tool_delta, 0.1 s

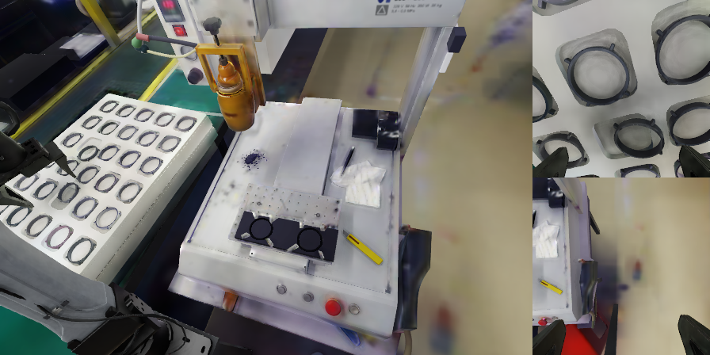R 332 202 113, 15 88 45, 95 0 -31, 92. L -511 376 297, -1 100 0, 66 1 75, 90. Camera 522, -12 80 58, 99 15 0

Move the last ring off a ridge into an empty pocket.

R500500500500500500500 L493500515500497500501
